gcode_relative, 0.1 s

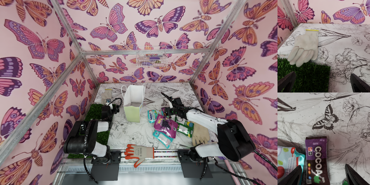R 335 -203 67, 53 7 -85, 15 -99 2, 73. L 383 321 89, 91 12 -39, 11 -99 -6, 93. Camera -52 71 797, 63 0 -77, -1 -100 -1

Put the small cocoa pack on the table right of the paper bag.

T1 G91 G1 X0.3 Y-0.5 Z0.0 A0.0 B0.0 C0.0 S72.7
